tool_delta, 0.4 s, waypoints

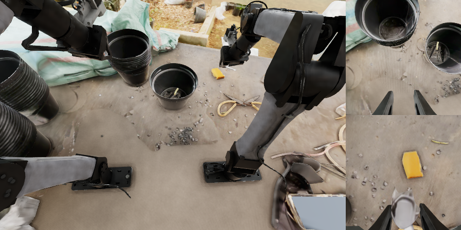R 244 424 535, -8 91 40, 99 3 13, 41. L -193 254 358, 12 83 54, 98 0 -21, 30. Camera 555, 1 85 52, 100 -1 0

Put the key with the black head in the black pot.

R516446452498511500459 L500500500500500500499
